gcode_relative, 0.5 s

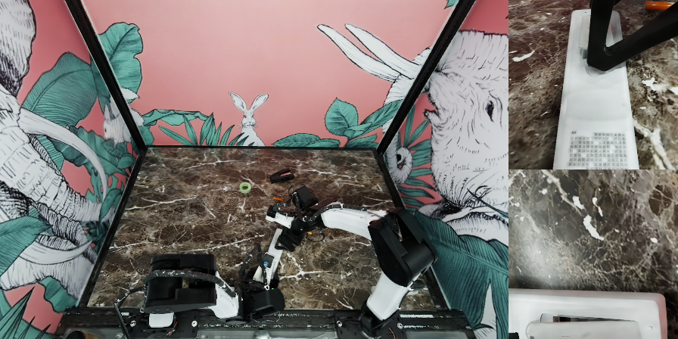R 270 -60 35, 3 48 -87, 90 -39 -19, 87. L 161 -8 15, 80 -34 -50, -38 -92 2, 48. Camera -128 47 889, 64 0 -77, 1 -100 1

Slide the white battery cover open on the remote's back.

T1 G91 G1 X-0.9 Y0.8 Z43.6 A-1.8 B3.1 C-5.4 S87.5
T2 G91 G1 X0.0 Y0.0 Z0.0 A0.0 B0.0 C0.0 S33.6
